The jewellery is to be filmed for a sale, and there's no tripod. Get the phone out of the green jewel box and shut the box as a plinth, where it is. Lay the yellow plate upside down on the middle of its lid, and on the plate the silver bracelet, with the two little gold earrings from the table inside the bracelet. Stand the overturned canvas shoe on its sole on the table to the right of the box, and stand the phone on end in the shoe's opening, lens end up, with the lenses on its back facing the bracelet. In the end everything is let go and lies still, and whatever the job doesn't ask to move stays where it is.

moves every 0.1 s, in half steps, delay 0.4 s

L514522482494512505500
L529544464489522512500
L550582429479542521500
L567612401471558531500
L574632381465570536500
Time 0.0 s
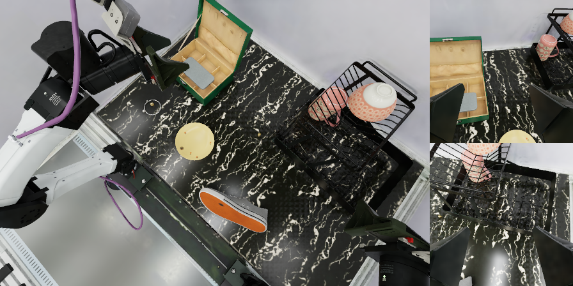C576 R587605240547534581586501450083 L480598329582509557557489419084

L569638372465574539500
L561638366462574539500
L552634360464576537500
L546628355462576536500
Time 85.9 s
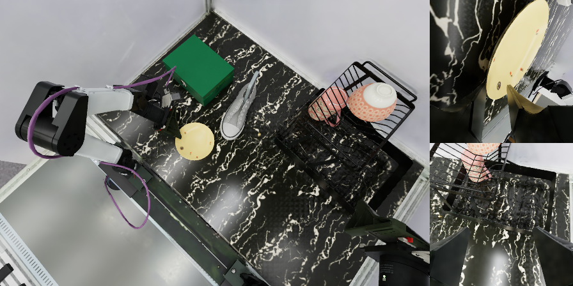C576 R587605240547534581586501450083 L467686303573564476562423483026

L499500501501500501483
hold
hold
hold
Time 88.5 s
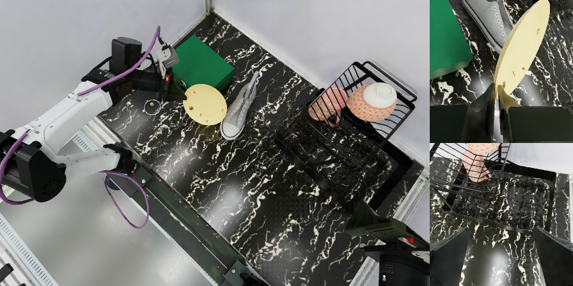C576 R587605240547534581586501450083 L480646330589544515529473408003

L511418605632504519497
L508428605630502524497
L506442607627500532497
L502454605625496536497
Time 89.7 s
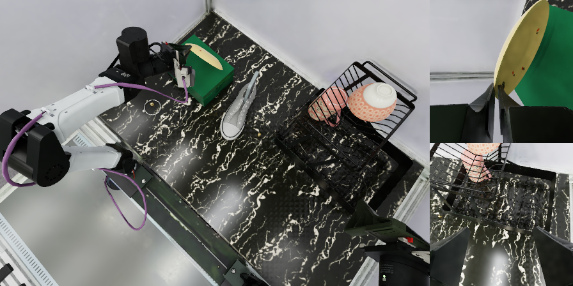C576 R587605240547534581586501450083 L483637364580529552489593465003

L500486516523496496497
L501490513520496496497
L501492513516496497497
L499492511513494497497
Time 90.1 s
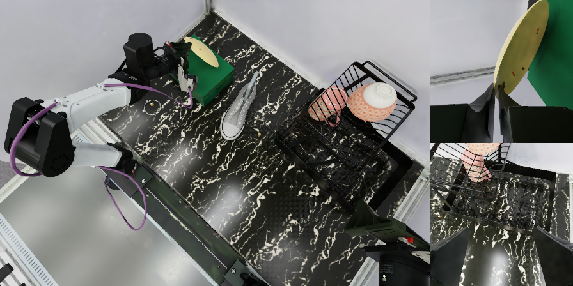C576 R587605240547534581586501450083 L483640367578527557481596479003

L499490511510494496497
L498490510510494496497
L498490510510496496497
L498490510509496498497
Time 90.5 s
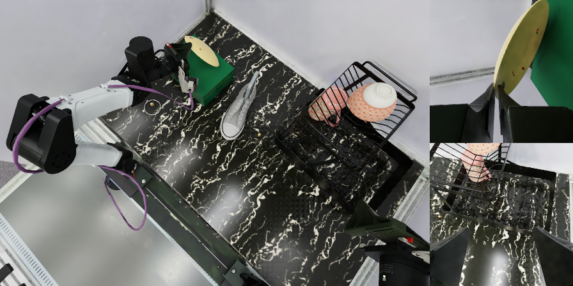C576 R587605240547534581586501450083 L483640367578525558482597483004

L498490510509496498497
L498488507507496496497
L498490507506496498497
L498488504506498498497
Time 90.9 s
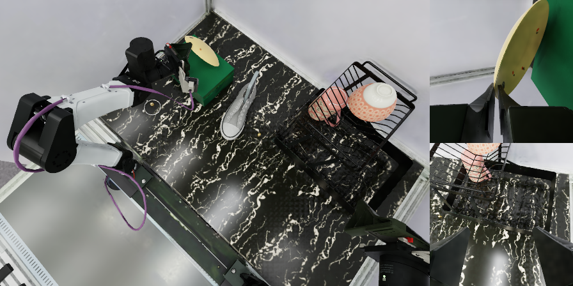C576 R587605240547534581586501450083 L483641367578524558482597484004

L500488503
L503488500
L503492500
L501494499
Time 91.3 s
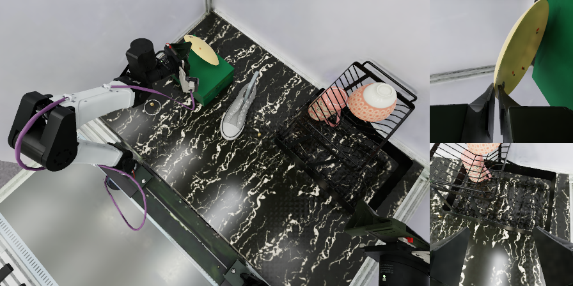C576 R587605240547534581586501450083 L483641368577523560482597486004

hold
hold
hold
L503492497500500500533
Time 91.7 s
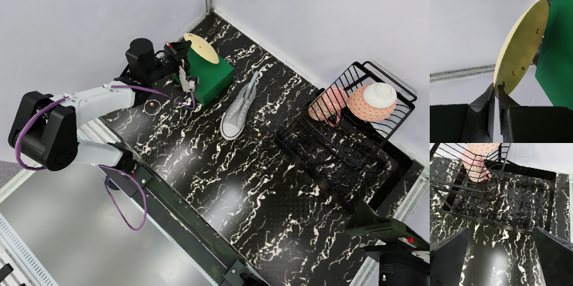C576 R587605240547534581586501450083 L483640368577521561483598487004

L507486496499500501533
L495504488495500507528
L484520482489500512500
L472540477486498518500
L465558475483498520500
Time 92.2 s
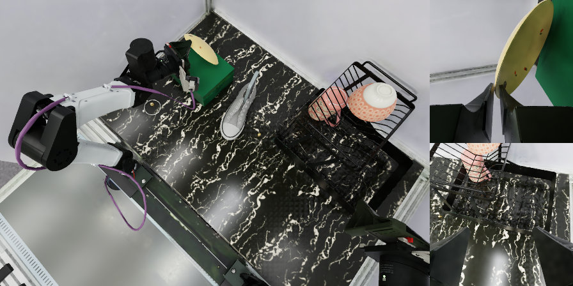C576 R587605240547534581586501450083 L483640368577521560483598487033

L462578475482498522500
L462592475480498523500
L464588481482498522500
L468582482482498519500
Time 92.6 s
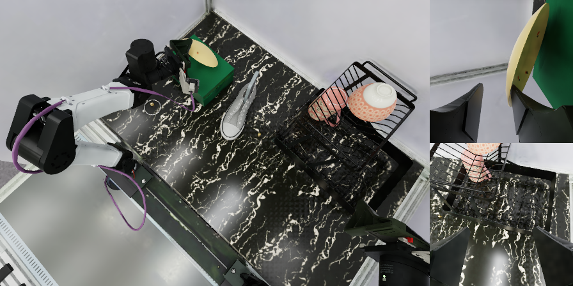C576 R587605240547534581586501450083 L482642365577526559479597485035

L474568488485498516500
L475564490485498516500
L478558493485498513500
L479554494485496513500
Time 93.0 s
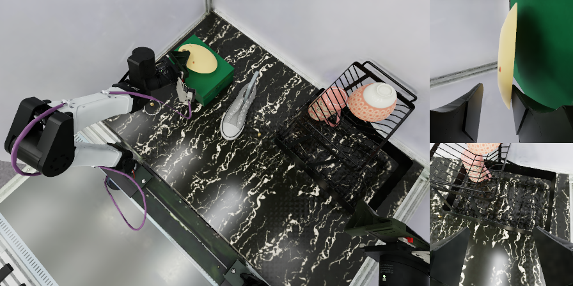C576 R587605240547534581586501450083 L479652362574536557470593480035

L476546491487496509500
L474540488488496508500
L467536481488496508500
L463528479490498506500
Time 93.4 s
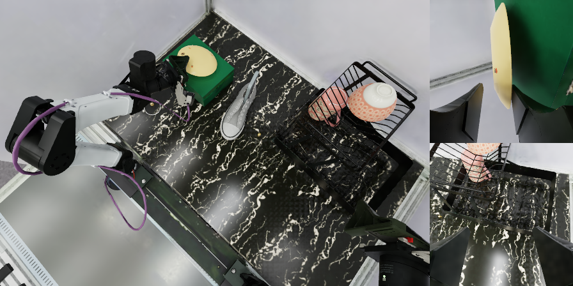C576 R587605240547534581586501450083 L478656361573539556467592479035

L460504476491498505500
L461484474494500502500
L469474474493502501500
L476476473491504502500
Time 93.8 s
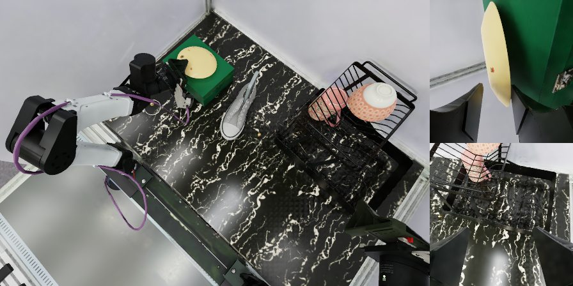C576 R587605240547534581586501450083 L475659360571543556465590476035

L483494475487504503500
L487502479486504505500
L492504488487502503500
L493502493490502501500
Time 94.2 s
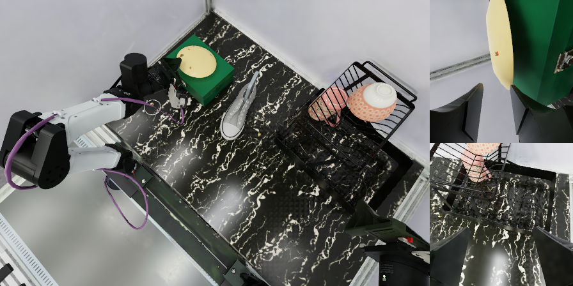C576 R587605240547534581586501450083 L471653358570540559466591478035

L496498496492502499500
L496498496493502498500
L497496497494502500500
L497496497494502500500
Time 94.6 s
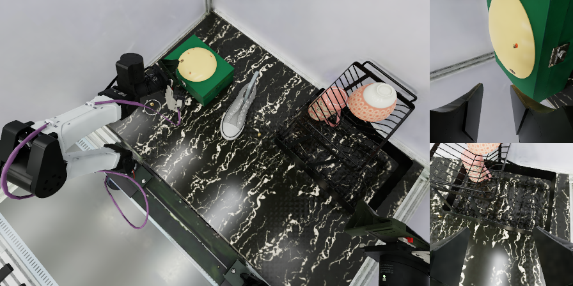C576 R587605240547534581586501450083 L470653356570544557464590475035

L497496497
L500496497
hold
hold
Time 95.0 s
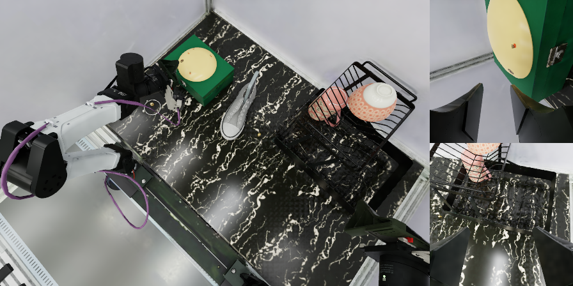C576 R587605240547534581586501450083 L469654356570544556464590474035

hold
hold
hold
hold
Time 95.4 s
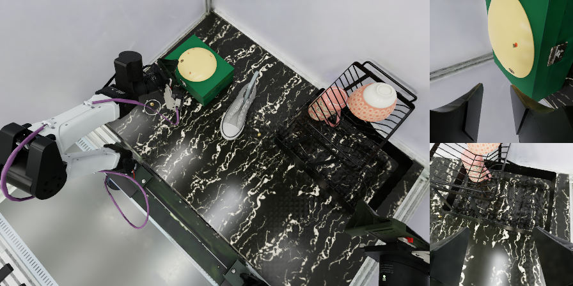C576 R587605240547534581586501450083 L469653356570545555464589473035

L490508498487494501540
L479516494474490501540
L457532485453478504537
L439548474434470507510
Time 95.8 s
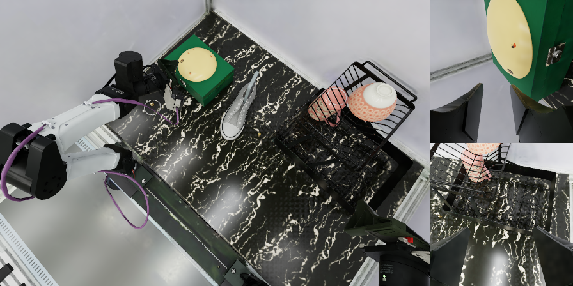C576 R587605240547534581586501450083 L469653356570545555464589473035

L425562454417462509507
L416574441407456513500
L407582425400450517500
L401588412394446522500
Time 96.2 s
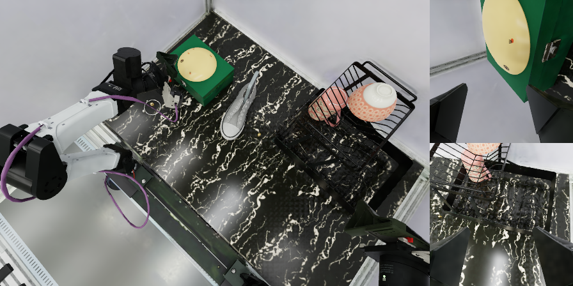C576 R587605240547534581586501450083 L466653356567553552465584459082

L395590403389444526500
L392586393388442527500
L399582389395444529500
L411580387402448528500
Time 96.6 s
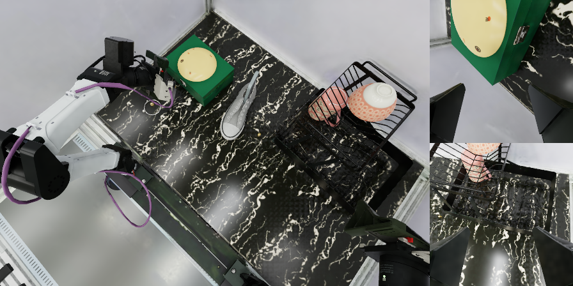C576 R587605240547534581586501450083 L455657352555572541474562426083

L442576407426464522500
L466570431451478517500
L481554455471488512500
L487548464480494510500
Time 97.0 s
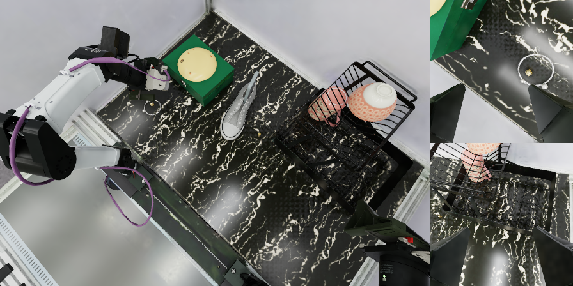C576 R587605240547534581586501450083 L442666342540590516493521402083

L488542468484496509500
L488536471485496508500
L487532474485496508500
L487530474485498508500
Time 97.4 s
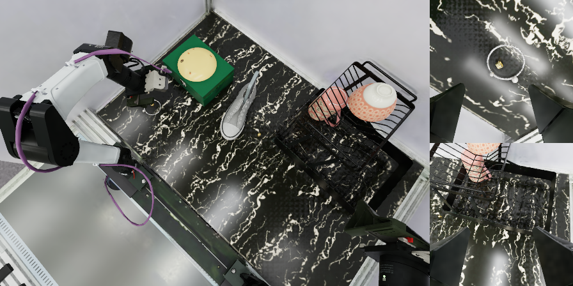C576 R587605240547534581586501450083 L439672338536593505501506400083

L487528474485498508500
L487528474485498508500
L490524477487498506500
L491516481491498505500
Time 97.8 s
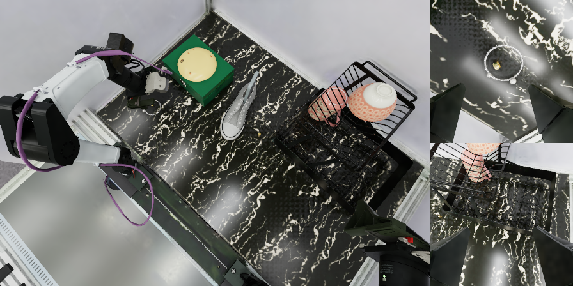C576 R587605240547534581586501450083 L439673337535593505501505400083

L495508488
L498502491
L500500494
L502498496
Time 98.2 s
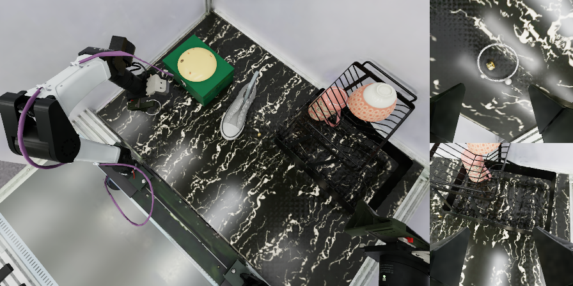C576 R587605240547534581586501450083 L438676335533594501502500400083

hold
hold
hold
hold
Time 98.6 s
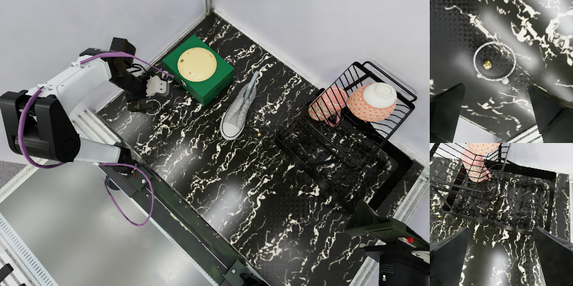C576 R587605240547534581586501450083 L437676334532595500503499400083

L504510504
L506524510504500499500
L509538510
L509544513
L510542518
L510534520506500498500
L509528522506500498500
L510524520506500498500
L510522518
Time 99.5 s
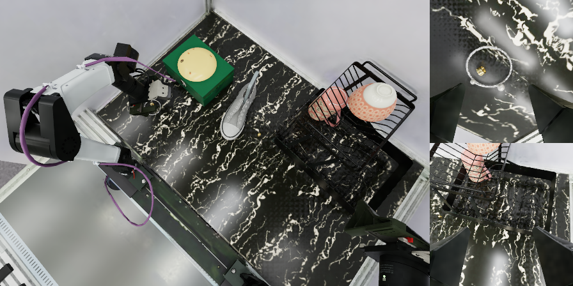C576 R587605240547534581586501450083 L438682333532595498503498400083

L509520516
L508520512
L507518507501500499500
L505514506
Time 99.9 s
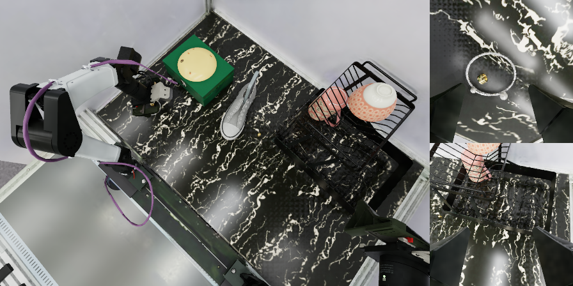C576 R587605240547534581586501450083 L438686334532595499503498400083

L505510509
L504506510
L505506509
L505506509
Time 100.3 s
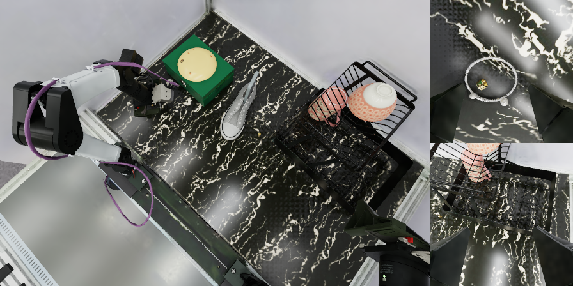C576 R587605240547534581586501450083 L439688334532595499503498400083

L505506509
L504504507
L502502506
L503500503
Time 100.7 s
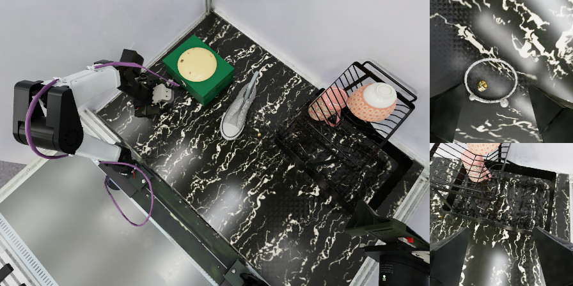C576 R587605240547534581586501450083 L439688334532595500503498400083

hold
hold
hold
L501500499500500500467
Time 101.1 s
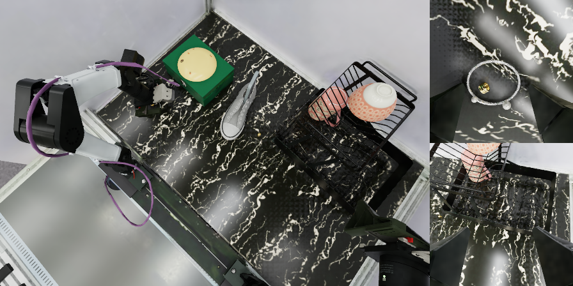C576 R587605240547534581586501450083 L439689335532595500503499400083

L501500499500500500467
L500500500500502500476
L499500499500500500483
L499500499500500500483
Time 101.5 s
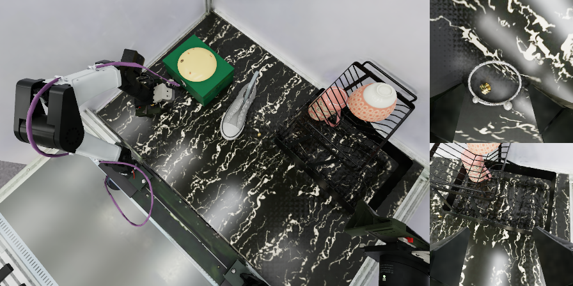C576 R587605240547534581586501450083 L439689335532595500503499400075

L499500499500500500483
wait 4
L499482499
L499466499
L513430515499494501490
L526394536500488500490
L550362565503476500490
L563352578503466500490
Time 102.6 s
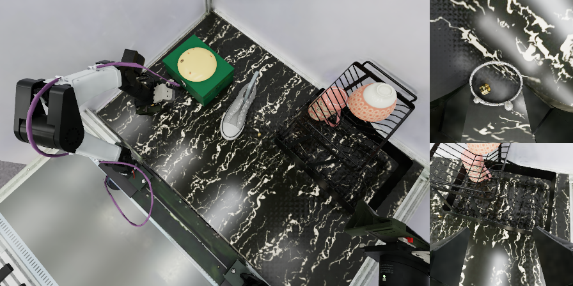C576 R587605240547534581586501450083 L439689335532595500503499400067

L568362571496458501490
L567378564491452502490
L571404560490450504490
L581420559490452504490
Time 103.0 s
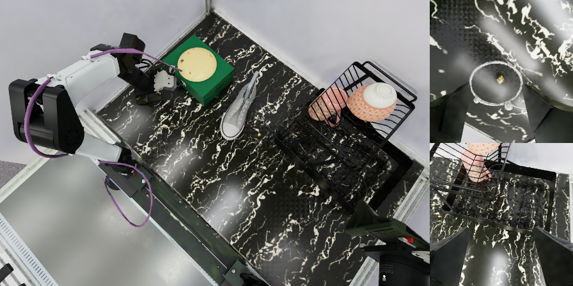C576 R587605240547534581586501450083 L446671344534594506509503400067

L601454563490454504490
L615480569490456506490
L620506570491458505490
L623518570496458504490
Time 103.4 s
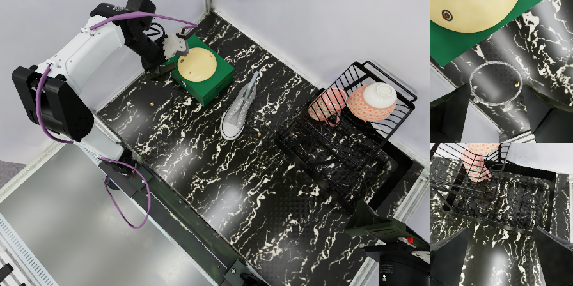C576 R587605240547534581586501450083 L459654357534593512527502404067

L581528549500464503490
L542532529503472503490
L506526513503480503490
L500518518508488501490
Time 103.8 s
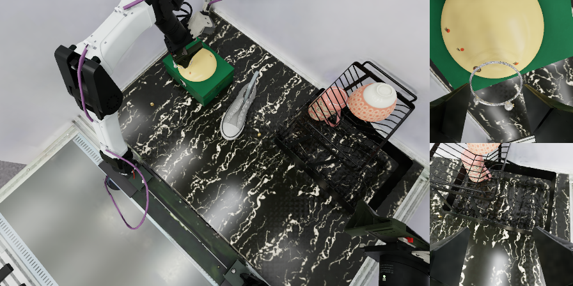C576 R587605240547534581586501450083 L480655369531594512541498409067

L500508521510492499490
L501500523511494498490
L500490521511494498490
L499490520510494499490
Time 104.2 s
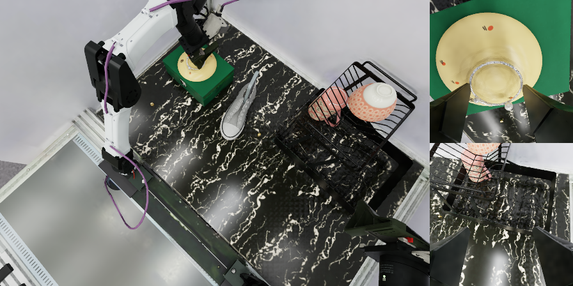C576 R587605240547534581586501450083 L485661369527596511550496413067

L497490518510496499490
L496490517509496498490
L498490515507496499490
L498490513507496499490
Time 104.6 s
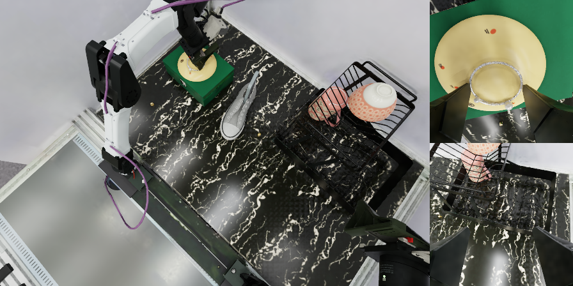C576 R587605240547534581586501450083 L486663370528595513550497414067

L501490510507498499490
L500492506
L498490504
L500490503
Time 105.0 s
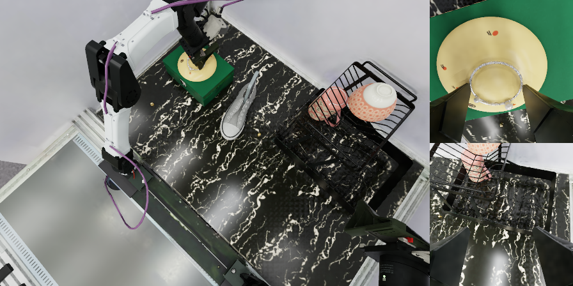C576 R587605240547534581586501450083 L486663371528595514551498414067

L500492503
L501492501
L500492500
L500492500
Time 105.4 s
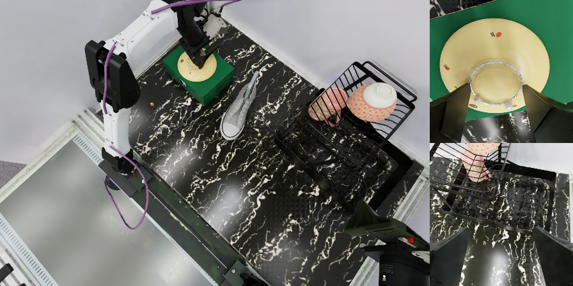C576 R587605240547534581586501450083 L486663372527595516552499414067

L500492497
L500494497
L500494497
L500496497
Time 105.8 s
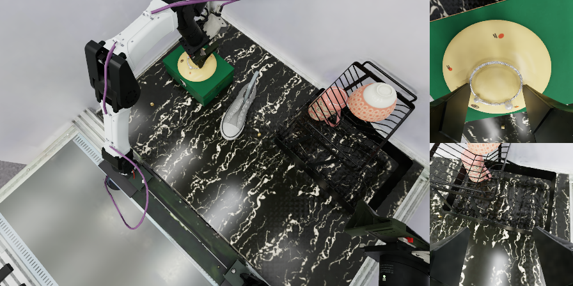C576 R587605240547534581586501450083 L486662372528595517552500415067

hold
hold
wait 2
L500502497497500500517
L499502499497500500517
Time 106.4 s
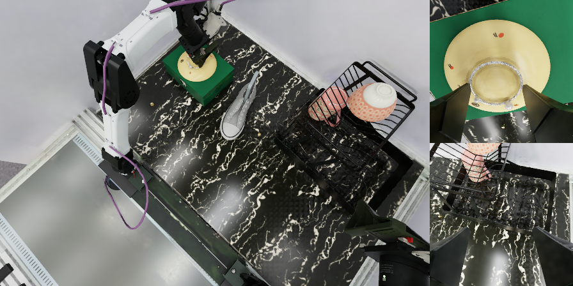C576 R587605240547534581586501450083 L486661372528594518552501415067

L500502497497500500516
hold
hold
hold
hold
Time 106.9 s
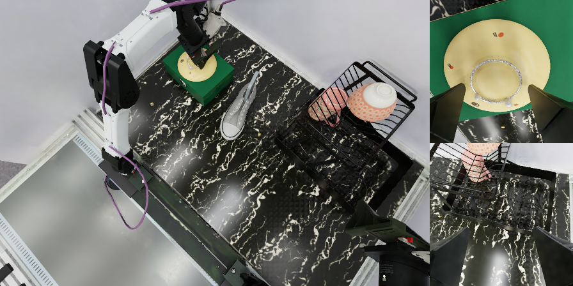C576 R587605240547534581586501450083 L485661372528595517552500415083

hold
L503500503
L503500503
L503500503
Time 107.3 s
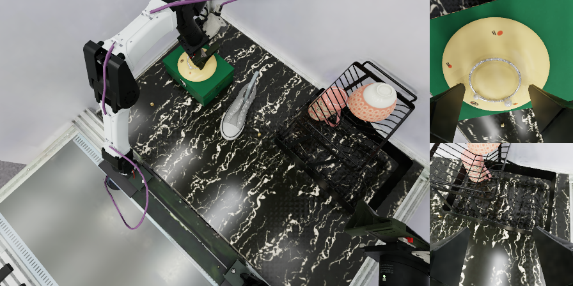C576 R587605240547534581586501450083 L485662372527595516552500415083

hold
L500506500
L500506500
L500506500
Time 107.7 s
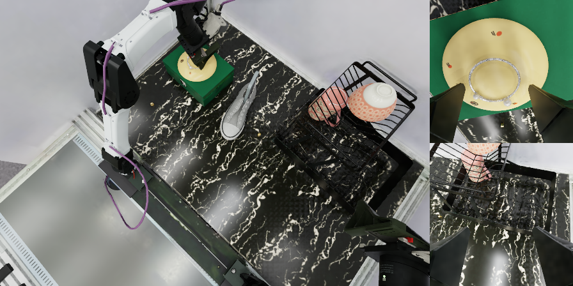C576 R587605240547534581586501450083 L486661372528594517552500414083

L500506500
L500506500
L500506500
L500506500
L499504501
L497492500
L496478498
L481458488497494503500
L466444477496488504500
L425458449488472508500
L390468427484456509500
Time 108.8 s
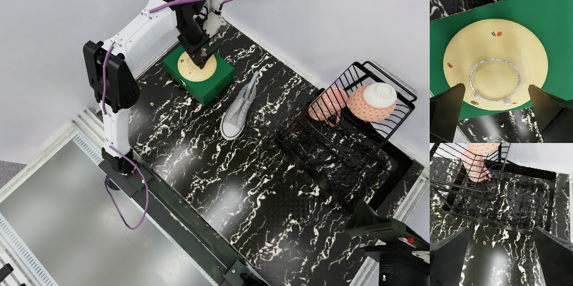C576 R587605240547534581586501450083 L486660372528594517552500414083

L364486410484442512500
L354498408485436513500
L363522415488432513500
L372546421489430515500
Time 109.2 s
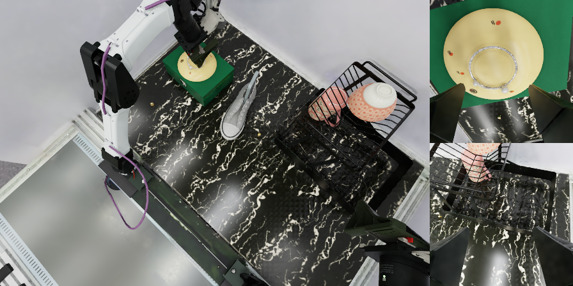C576 R587605240547534581586501450083 L480657367525596513558496419083

L377562425493426517500
L378564426496426517500
L393564440503432516500
L408566453509440513500
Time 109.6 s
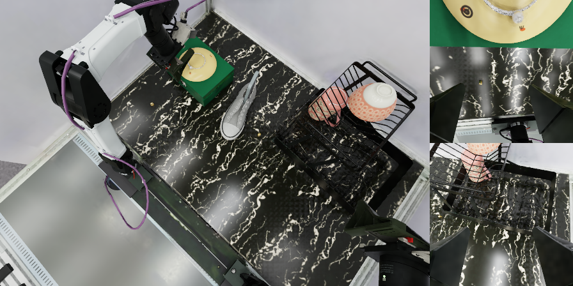C576 R587605240547534581586501450083 L458660351515599507580492441083

L442560479512458511500
L469554498512476508500
L489534515512488505500
L492524518511492504500
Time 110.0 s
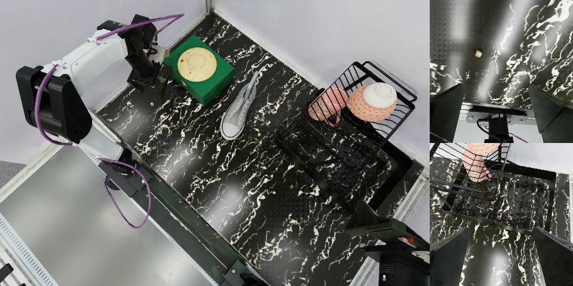C576 R587605240547534581586501450083 L441671337506600503595495470083

L491518508507494505500
L489516499504496507500
L488514495501496507500
L486512493499496508500
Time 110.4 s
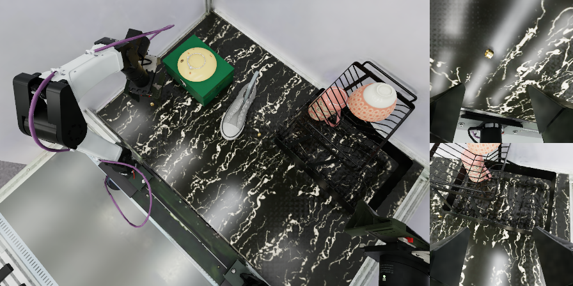C576 R587605240547534581586501450083 L438677337505600507598497479083

L486510493499496508500
L485510492499496508500
L488510492498498507500
L490506495
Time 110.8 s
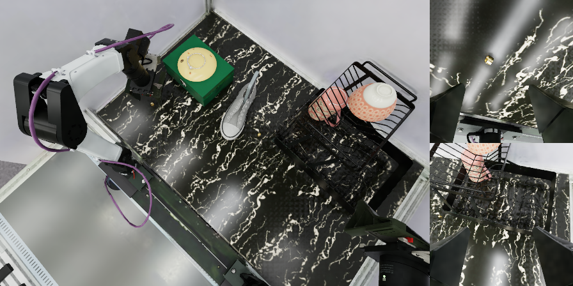C576 R587605240547534581586501450083 L438677338505599509598497479083

L496502498
hold
hold
hold
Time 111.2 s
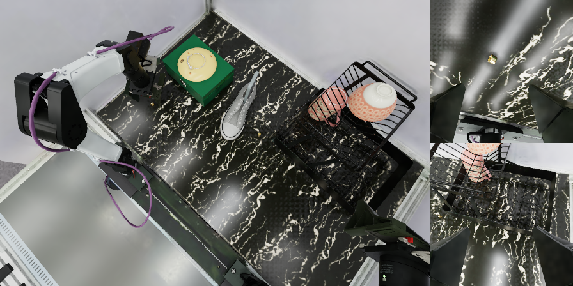C576 R587605240547534581586501450083 L437678337502600508598500481083

hold
L501510507501500499460
L499520514504500499460
L498532515504500499460
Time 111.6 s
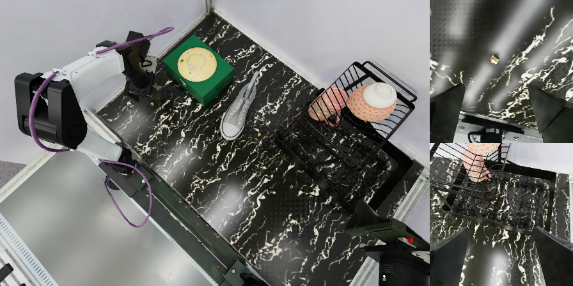C576 R587605240547534581586501450083 L437679337501600508598500481083

L498536515501500499482
L495534515501500499486
L498528515503500500495
L498522513
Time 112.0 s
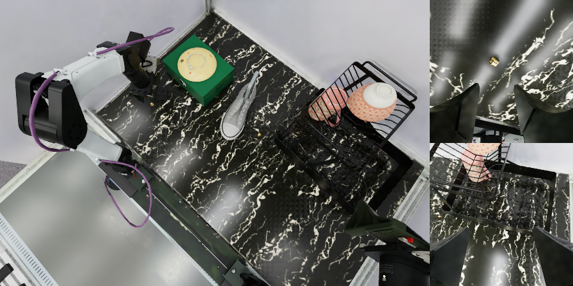C576 R587605240547534581586501450083 L437681338502600510598500481041

L499520508
L499520508
L500518506
L500516503
